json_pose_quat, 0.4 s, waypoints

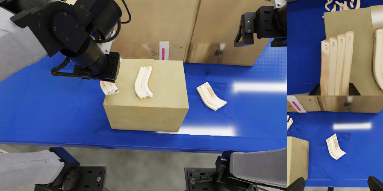R 274 -277 313, 49 -1 -87, -2 -100 0, 92. L 239 112 227, 46 -6 -89, -14 -99 -1, 38. Camera -79 1 556, 59 2 -80, 2 -100 -1
{"right": {"position": [0.274, -0.277, 0.313], "rotation": [0.001, 0.967, -0.010, 0.254], "gripper": 0.092}, "left": {"position": [0.239, 0.112, 0.227], "rotation": [0.013, 0.969, -0.070, 0.238], "gripper": 0.038}}

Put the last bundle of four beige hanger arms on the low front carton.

{"left": {"position": [0.243, 0.083, 0.199], "rotation": [0.015, 0.979, -0.068, 0.191], "gripper": 0.032}}
